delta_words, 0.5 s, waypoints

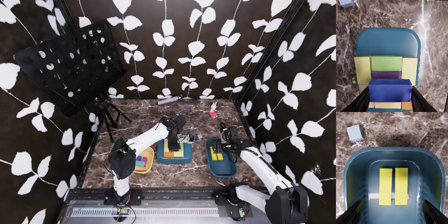R 339 804 351, -3 93 36, 100 3 1, 85. L 62 775 357, 24 97 2, 0 2 -100, 61. Camera 899, 1 78 62, 100 -2 0

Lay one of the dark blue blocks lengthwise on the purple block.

R left 1 tipaway 0 close 1 L right 3 away 4 tipaway 1 ccw 1 tipright 1 close 10
